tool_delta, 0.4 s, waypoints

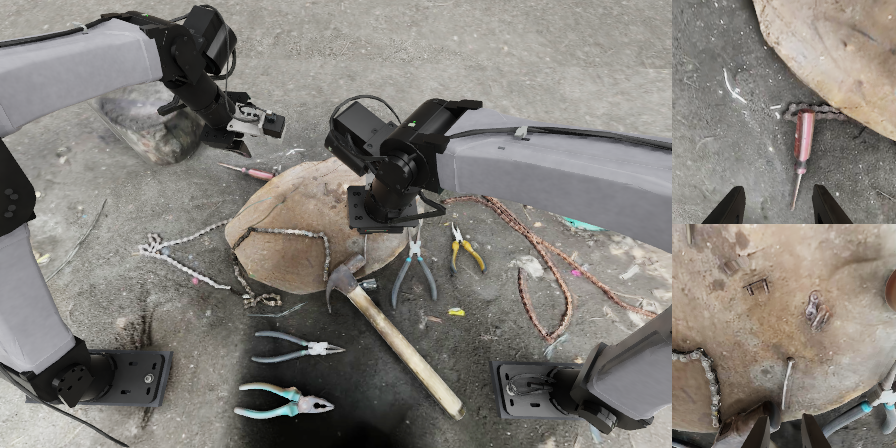R 59 484 211, -10 99 8, 99 9 6, 21. L -176 493 395, 26 96 12, -25 19 -95, 45. Camera 808, 0 92 40, 100 0 0

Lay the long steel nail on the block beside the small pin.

R497495498501507513499 L489510528490497502499
